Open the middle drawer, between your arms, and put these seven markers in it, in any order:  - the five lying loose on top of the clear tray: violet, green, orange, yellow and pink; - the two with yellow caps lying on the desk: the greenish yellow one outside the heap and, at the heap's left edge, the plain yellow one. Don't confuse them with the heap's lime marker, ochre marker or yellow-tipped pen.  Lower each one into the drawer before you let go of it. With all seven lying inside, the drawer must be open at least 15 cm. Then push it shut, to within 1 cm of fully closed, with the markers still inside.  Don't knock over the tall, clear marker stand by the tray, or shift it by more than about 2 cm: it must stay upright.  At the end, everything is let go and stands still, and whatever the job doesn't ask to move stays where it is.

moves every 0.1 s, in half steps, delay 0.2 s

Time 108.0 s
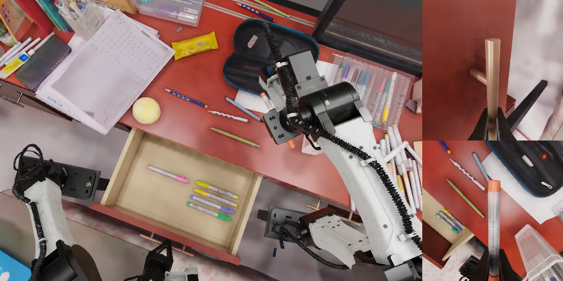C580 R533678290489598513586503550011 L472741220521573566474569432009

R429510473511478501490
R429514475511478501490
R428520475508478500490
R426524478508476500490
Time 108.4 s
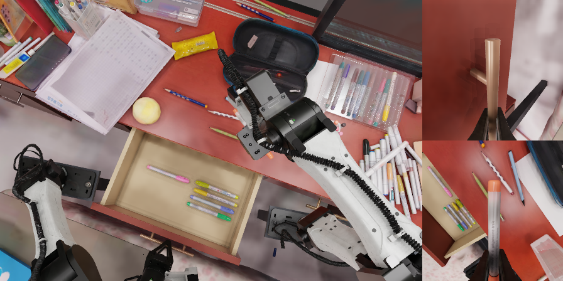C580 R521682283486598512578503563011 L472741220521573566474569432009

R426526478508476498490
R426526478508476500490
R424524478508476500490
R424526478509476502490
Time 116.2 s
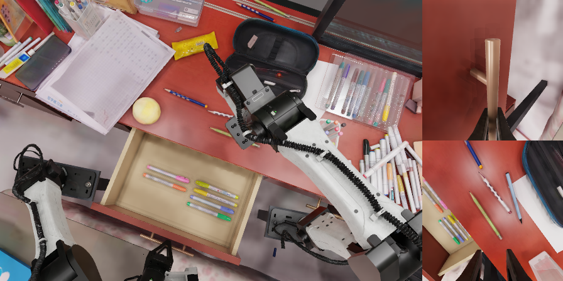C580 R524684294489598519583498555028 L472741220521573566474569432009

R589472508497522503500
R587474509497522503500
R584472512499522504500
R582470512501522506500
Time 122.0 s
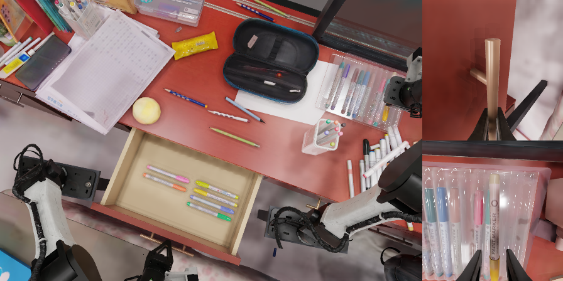C580 R617707316506598521596501471028 L472741220521573566474569432009

R500524502
R500518502
R500514502
R500512500
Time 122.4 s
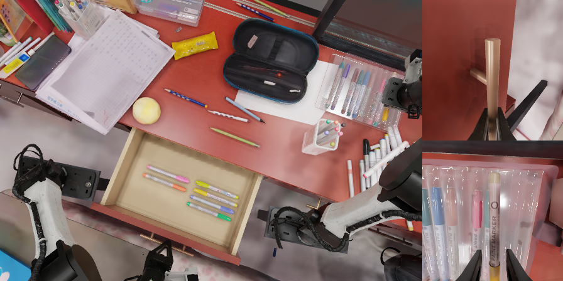C580 R617709316506598521596501471028 L472741220521573566474569432009

R500514498
R498514499
R498512499
R500506498
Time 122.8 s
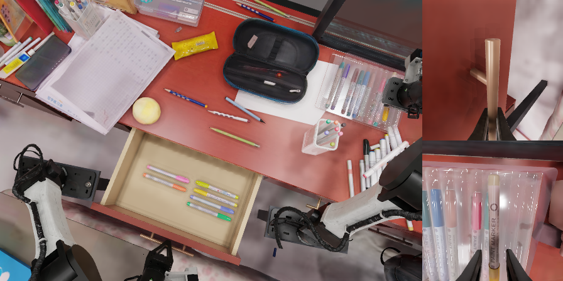C580 R617710316506598521596501471028 L472741220521573566474569432009

hold
hold
hold
R500500500500500498472
R500500500500500500472
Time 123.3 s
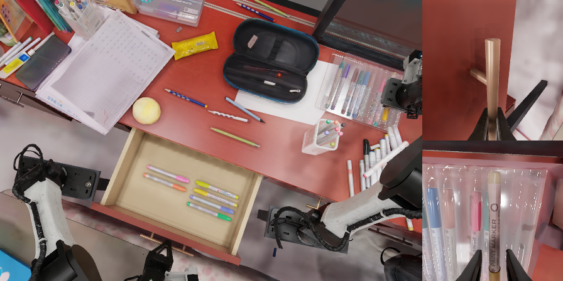C580 R617711316505598520596501471028 L472741220521573566474569432009

R500500500498500499489
R500500500498500499490
R500500500498500499490
R500500500498500499490
R500470500
R500442500
R484396494500498500490
R464362487500496500490
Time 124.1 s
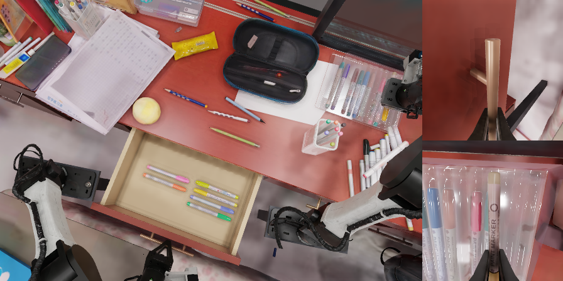C580 R618709316505598520596501471011 L472741220521573566474569432009

R422354469500488500490
R428380471501490498490
R408392462502486500490
R412418456498486500490
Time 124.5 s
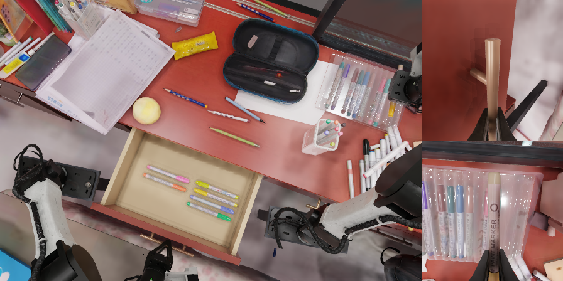C580 R611694315505598522597501476011 L472741220521573566474569432009

R405428452496482501490
R405434450496480501490
R408442447496478501490
R409448445496476501490
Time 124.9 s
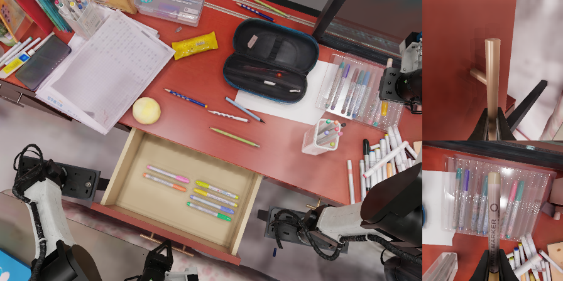C580 R599684312503597523599500485011 L472741220521573566474569432009

R409450445496474501490
R407452445496472501490
R407456443496472501490
R406460441496472501490
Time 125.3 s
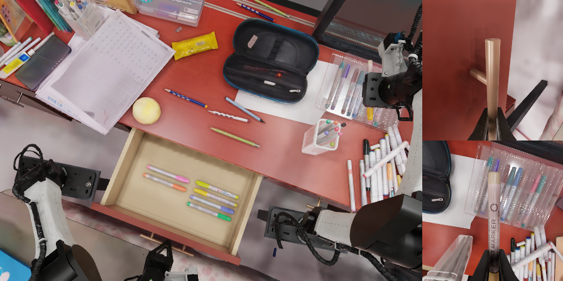C580 R586677308500597523600501497011 L472741220521573566474569432009

R408466441496472501490
R408468441498472500490
R410472440498474499490
R412476440498474499490
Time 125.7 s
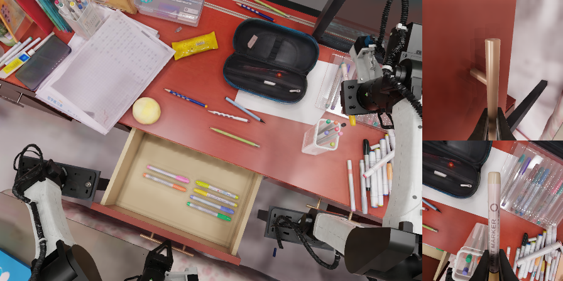C580 R571673303496597522599501514011 L472741220521573566474569432009

R414480439498476499490
R419484440498478499490
R421490440498480500490
R423494441498480500490
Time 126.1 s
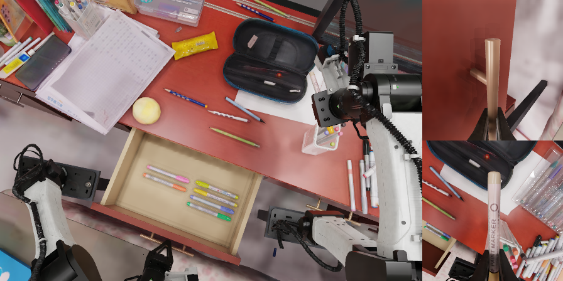C580 R556671297492598521595501532011 L472741220521573566474569432009

R425496443500482498490
R426500445500482498490
R428502446501482498490
R431504450502482500490
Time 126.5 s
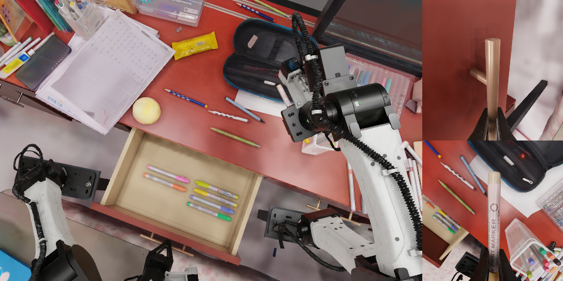C580 R541672291489598518589501546011 L472741220521573566474569432009

R433506455504482501490
R432510460506482500490
R429512465507482502490
R426516469509482504490
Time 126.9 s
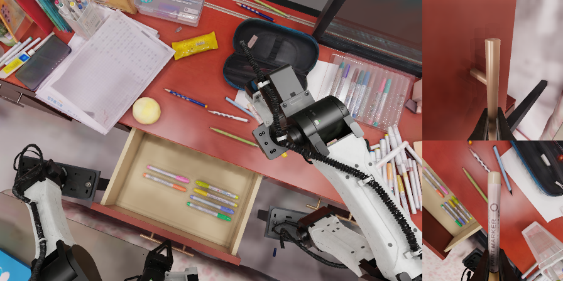C580 R528675282489599513581502558011 L472741220521573566474569432009

R426520476507482504490
R426528478507482502490
R424532478507482504490
R422532479507480504490
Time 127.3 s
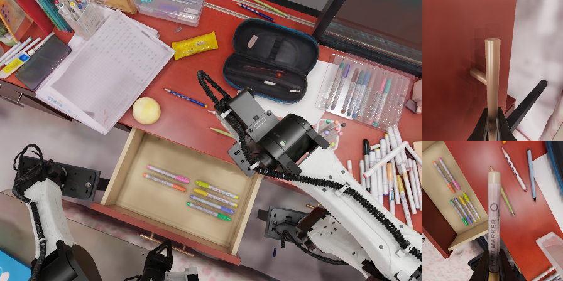C580 R516679276487598511572501569011 L472741220521573566474569432009

R422532479508480506490
R421532481508480506490
R422534479508478506490
R420534479508478506490
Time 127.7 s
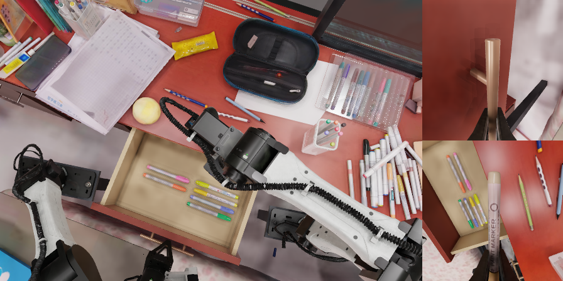C580 R505686270486599509562501579011 L472741220521573566474569432009

R420534477506478507490
R418534478506478507490
R418530478506478507490
R412526477506480509490
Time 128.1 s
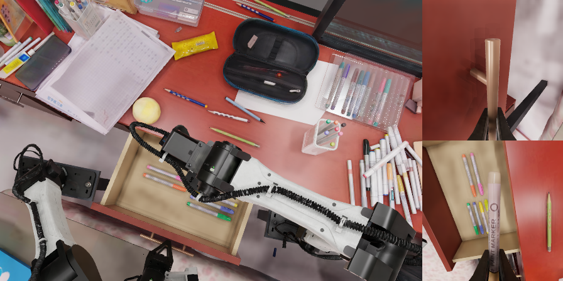C580 R494693265486599507551501586011 L472741220521573566474569432009

R406520479507482513490
R400514480508482514490
R400516482508486514490
R402520482507490513490
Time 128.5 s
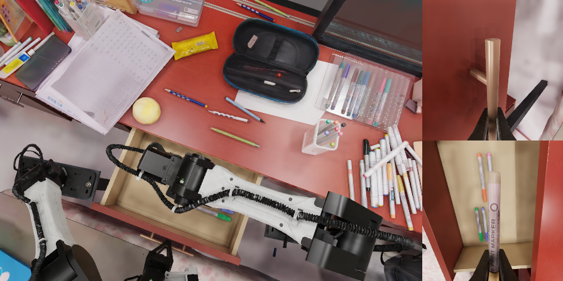C580 R483702259487599505540501592011 L472741220521573566474569432009

R406524481505492513490
R420536486505496513490
R433548490505498513490
R442556492505500513490
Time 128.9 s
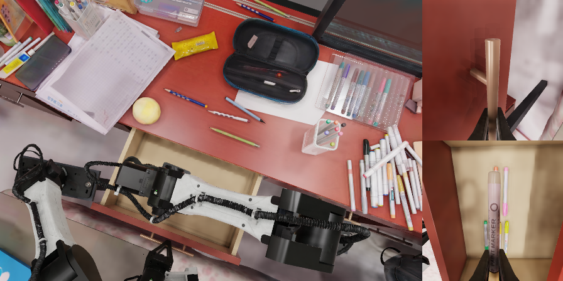C580 R472710255486599504534501594011 L472741220521573566474569432009

R454566497505500511490
R469576500504502509490
R482582501504502507490
R486584502506502507490
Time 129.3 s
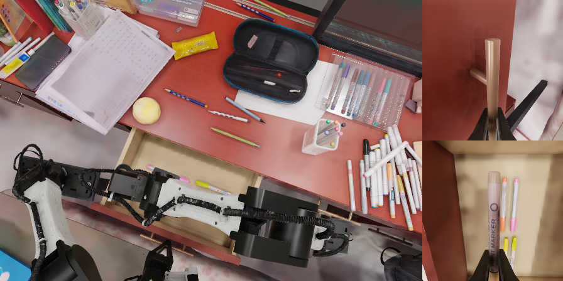C580 R467723254484599504533501594011 L472741220521573566474569432009

R482580503506502509490
R480574503505502511490
R480550501505500511490
R480540501505500511490
